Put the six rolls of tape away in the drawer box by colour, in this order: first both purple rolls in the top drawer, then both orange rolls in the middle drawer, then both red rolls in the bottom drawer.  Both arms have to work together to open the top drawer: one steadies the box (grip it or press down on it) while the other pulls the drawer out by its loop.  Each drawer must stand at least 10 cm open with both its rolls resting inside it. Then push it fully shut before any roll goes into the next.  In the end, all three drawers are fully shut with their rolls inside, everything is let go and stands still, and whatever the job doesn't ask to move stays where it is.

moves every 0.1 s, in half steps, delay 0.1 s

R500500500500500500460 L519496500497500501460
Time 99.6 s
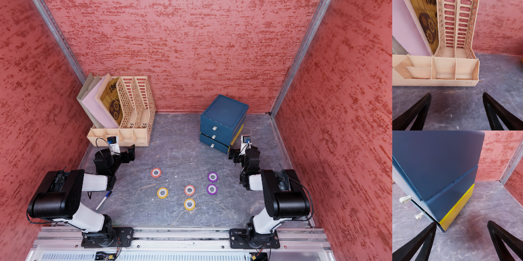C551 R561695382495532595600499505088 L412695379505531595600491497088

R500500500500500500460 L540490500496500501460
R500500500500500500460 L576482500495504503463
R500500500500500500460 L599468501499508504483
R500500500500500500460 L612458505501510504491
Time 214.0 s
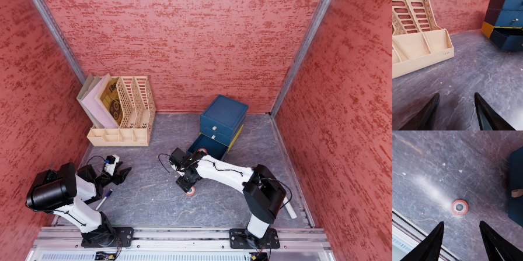C551 R495704330486598513566500575061 L413710359550536579585499447059

R506520506
R502510507
R502504507
R503504505
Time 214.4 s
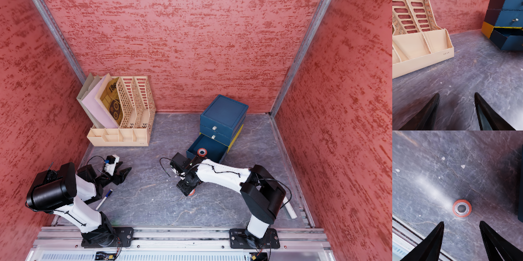C551 R495706330485598513567500575061 L413710359550536579585499447059

R503504503
R505504504
R506504502
R506504502
R506504502
R506504502
R506504502
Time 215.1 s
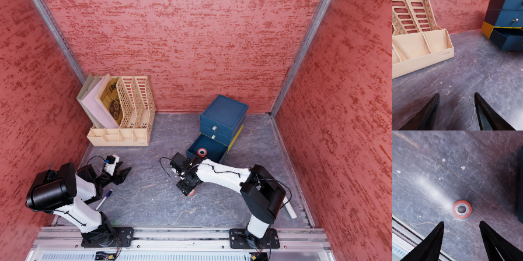C551 R495707331485598514567500575061 L413710359550536579585499447059

R505502504
R503500503
R501496504
hold
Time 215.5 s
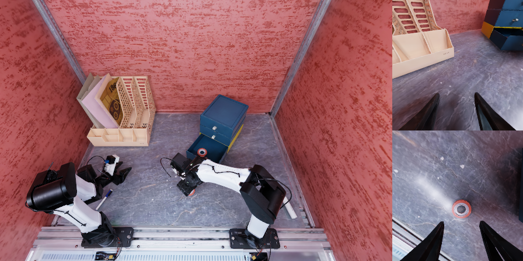C551 R496707331485598514567500574061 L413710359550536579585499447059

hold
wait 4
R494518506503500503514
R487538513504500506514
R490538511503500505509
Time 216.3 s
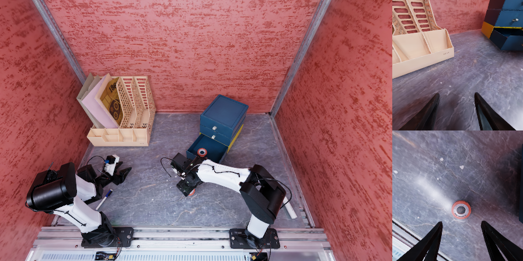C551 R495708331484598514567500574070 L413710359550536579585499447059

R490544511
R492542510
R494542506
R497538503
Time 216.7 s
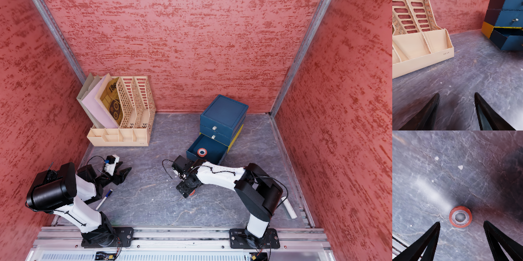C551 R495715332483597515568500573074 L413710359550536579585499447059

R495532503
R497528501
R500526500499498497500
R501526498
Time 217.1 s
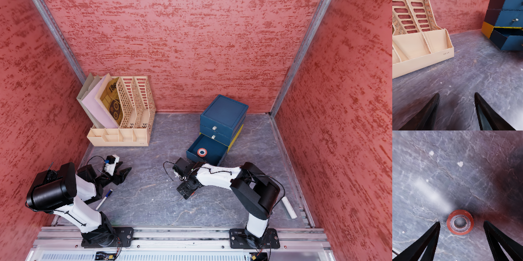C551 R495718332483597516568500573074 L413710359550536579585499447059

R501524498
R502518494
R503516490497498495500
R502512492
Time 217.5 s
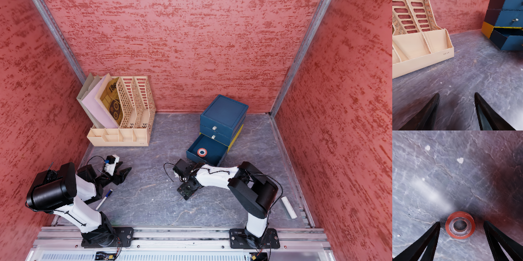C551 R496720332483597515568500573074 L413710359550536579585499447059

R501510492
R500510494
R500510494
R500510494
R500508494
R500508494
R500508494
R500508494
R500508494
R502508494
R501508496
R501504496
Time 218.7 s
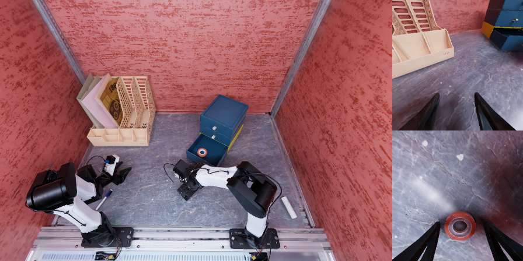C551 R496721332484598515568500573074 L413710359550536579585499447059

R499502496
hold
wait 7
R500500500500500500466
R500500500500500500466
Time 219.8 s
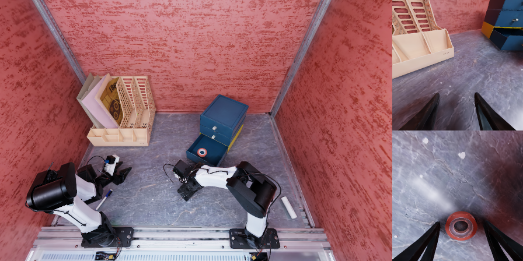C551 R496722331484598514567500574060 L413710359550536579585499447059

R502500501500500500480
R503500503500500500490
R503500503500500500490
R503500503500500500490
R494472504504500508490
R487442508508498513490
R492414518515498518490
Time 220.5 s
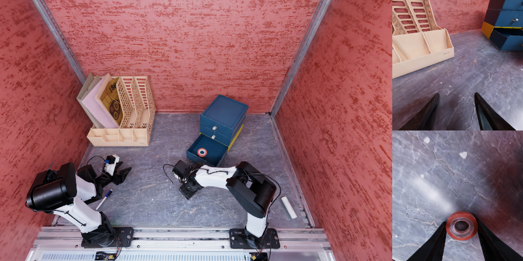C551 R496721331485598514567500574051 L413710359550536579585499447059

R494386532524498523490
R517372558530498516490
R545372580536500506490
R568380600535500495490
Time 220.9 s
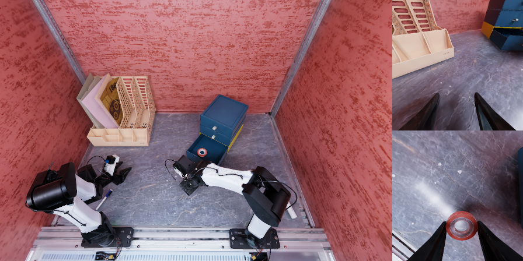C551 R497706337477594524567497574051 L413710359550536579585499447059

R578388603535498490490
R582400609533496488490
R585410612536494487490
R583426626536494487490
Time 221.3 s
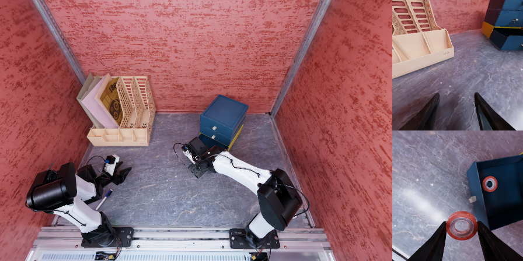C551 R510693354483591538569483571051 L413710359550536579585499447059

R577436637537494489490
R574448640533494488490
R571464637530494487490
R552488612518494489490
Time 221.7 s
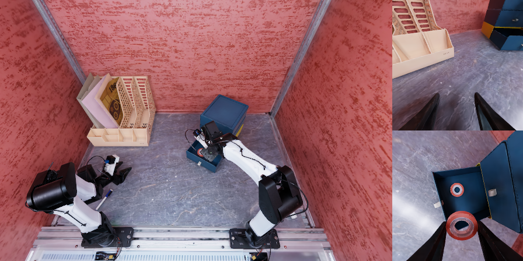C551 R522688371489587547568472567051 L413710359550536579585499447059

R534502589511496491490
R510518558504496495490
R499528535501498496490
R497534522499498497490
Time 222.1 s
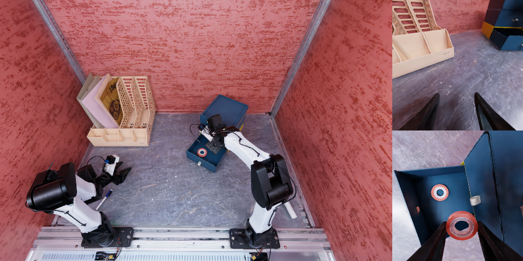C551 R528692381495588546566468568051 L413710359550536579585499447059

R498538520496498499490
R498542518496498499490
R499544516494500498490
R499542515494500498490
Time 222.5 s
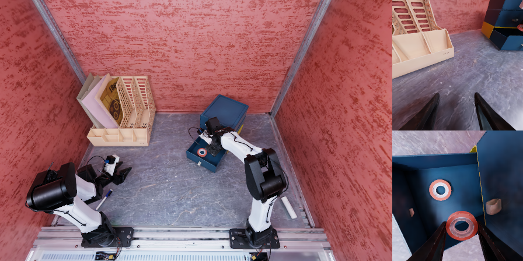C551 R528702381498592539565471571051 L413710359550536579585499447059

R500544513494500498490
R500542513494500498490
R500542513494500498490
R496530505496498499490
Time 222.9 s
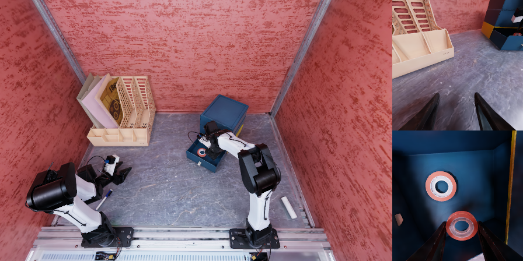C551 R529713379502595530563476573051 L413710359550536579585499447059

R492518498496498501490
R492502499
R493498502
R495498503
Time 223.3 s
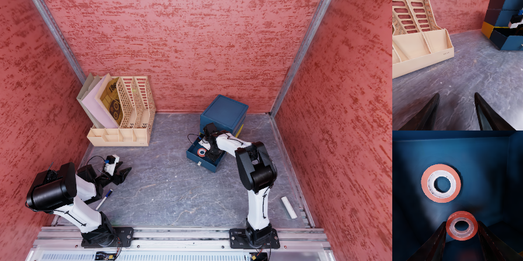C551 R529715379502596528563477574051 L413710359550536579585499447059

R495498503
R495498503
R495498503
R495498503
R497498503
R497498503
R497498503
R497498503
R497498503
R497498503
R497498503503498503514
R497498503501500503510
R499498502501500503507
hold
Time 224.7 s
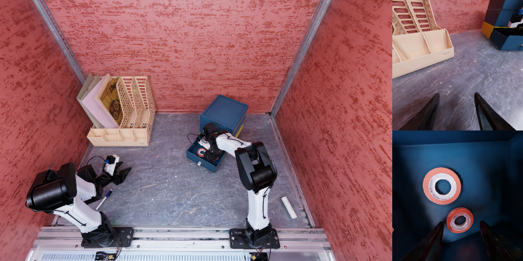C551 R529715379501596529563477574061 L413710359550536579585499447059

hold
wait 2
R496472505509500505500 L517494506501494503500
R492444512516498509500 L534486513503488503500
R491416514523498512500 L572484513501484503500
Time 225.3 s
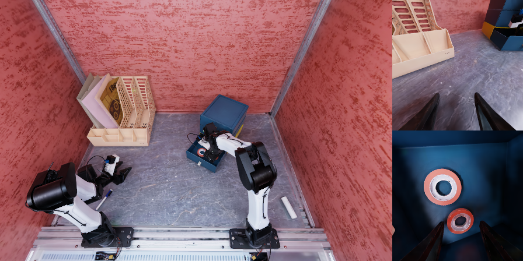C551 R528715379500596530563477574061 L416711359550536579585498447059

R492392518529500514500 L592478513501482503500
R493386515529500514500 L606476512504480501500
R496392511528500511500 L606480512504476501500
R499398504526500511500 L608486510504472499500
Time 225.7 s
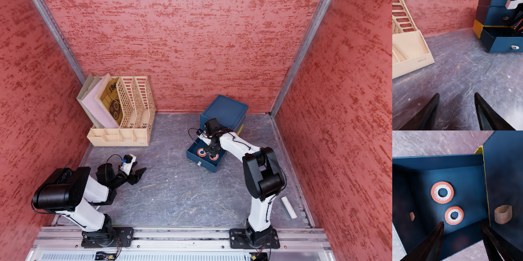C551 R527699382494590542565471571061 L439710358552539576582499443059

R499398502526500511500 L609488515505472497500
R502398494523500512500 L606494510505472497500
R502402488521498513500 L606494512505472497500
R515430454505500518500 L606500505504472501500
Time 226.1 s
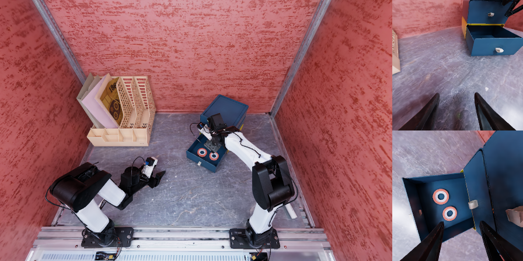C551 R526685382488584553566467567061 L464712354553541574582500442059

R527456423489500522500 L606514499501474504500
R550490392472498529500 L606520499500476506500
R560508381460496533500 L607524501499480508500
R562518409458496532500 L608520517502482507500
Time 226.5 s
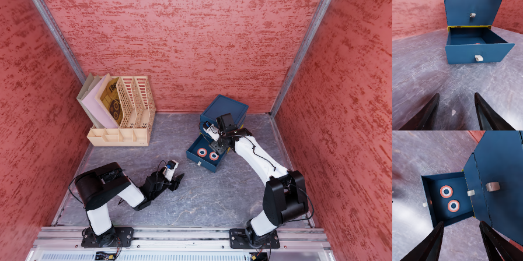C551 R533681370479586547570480568061 L487713352552541575582502443059

R551520441458494531500 L610516530503486505500
R533514475474494521500 L584516557501490504500
R523506495485496514500 L559518578498494506500
R508494502496496507500 L538518590498494506500
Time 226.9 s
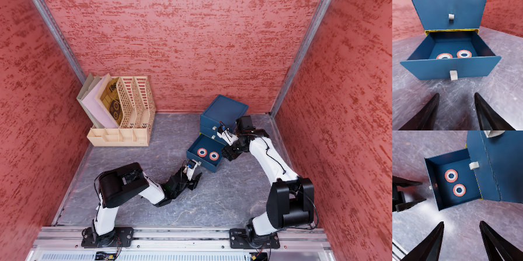C551 R542684364470589534573498569061 L506714356552540576582502443059

R501486504501496504500 L531520590498494508500
R499486504 L536520581498498508500
R499490502 L540520578498500508500
R499490502 L541518581498500508500
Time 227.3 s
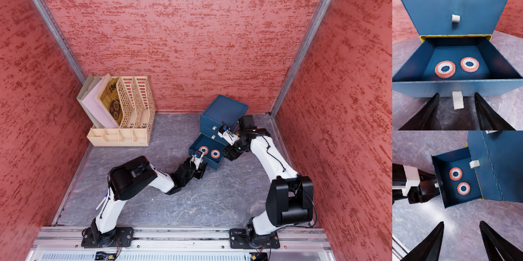C551 R542684365468589532572500570061 L514716372550540577584501445059

R499490502 L538520582498498508500
R499490502 L538520582498498508500
R499490502 L538520582498498508500
R499490502 L534514576498498506500
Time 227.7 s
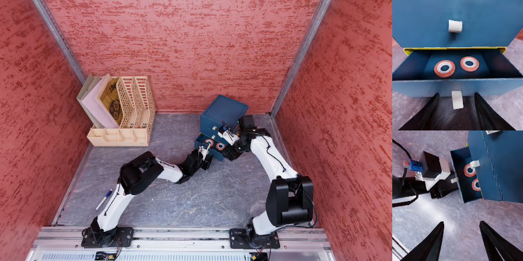C551 R542684365468589532572500570061 L522716385550540577584501445059

R499490502 L529508571
R499492502 L523488552504496501500
R502496501 L519468538508496496500
L510472522508496496500
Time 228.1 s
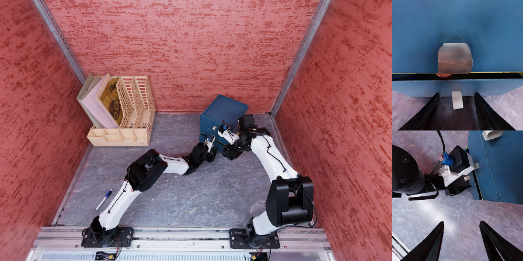C551 R542683365467589533571500570061 L528715393550539577584500445059

L503482516507496498500
L498494512504496499500
L497496510
L497496510
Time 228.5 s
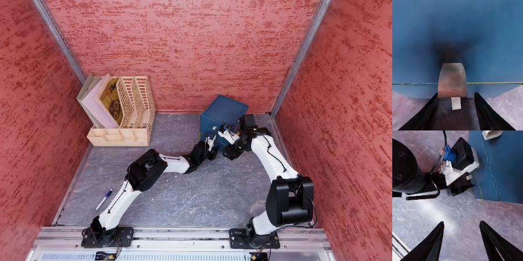C551 R542683365467589532571501570061 L529713394551538577584500445059

L497496510
L497496510
L497496510
L497496510
L499496510
L499496510
L498496508
L496498507
L496498507
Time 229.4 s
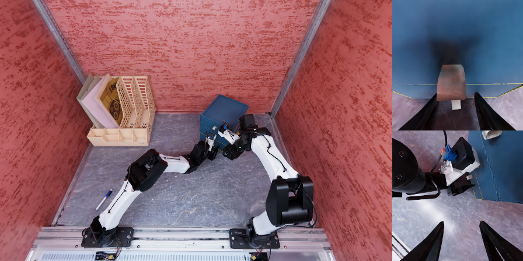C551 R542683365467589532571501570061 L529713394550538578584500446059

L496498507
L496498507
L496498507
L496498507
L498496506
L498496506
L499494504
L499494504
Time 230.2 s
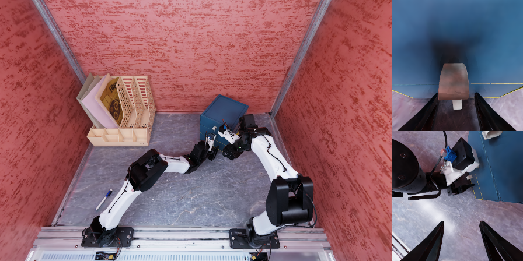C551 R542683365467589532571501570061 L529713395550538578584501446059

L496474486506500494528
L492452468509498490528
L474450445509500490515
L462440429508502490500
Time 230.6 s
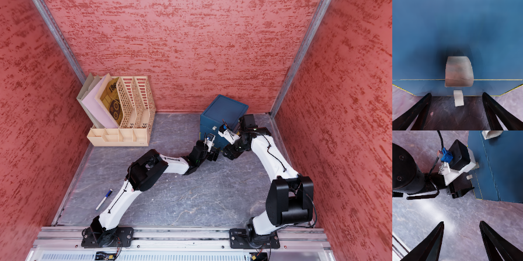C551 R542683365467589532571501570061 L526715393549537579585501447086

L455414420508506490500
L450402414506508489500
L454408422501504498500
L464424431494498504500
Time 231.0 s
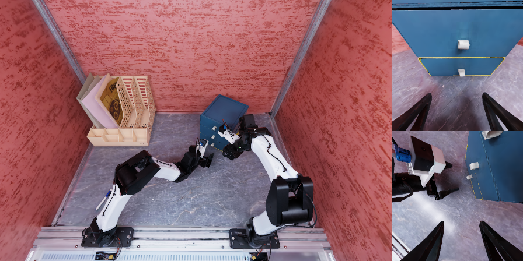C551 R542683365467589532571501570061 L515707381549537579584502447086

L485442444494498504500
L491464451492498506500
L492486472492498504500
L493492489496500501500
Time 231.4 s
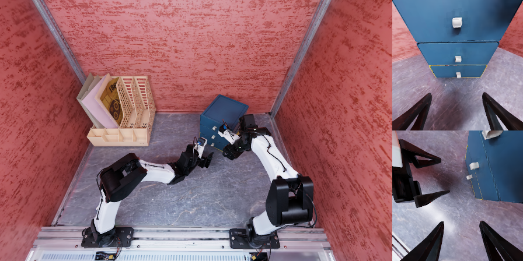C551 R542683365467589532571501570061 L516698376549536580585502447086

L494492494
L499490491
L499490491
L499490491
L499490491
L499490491
L499490491
L499490491
L498492493
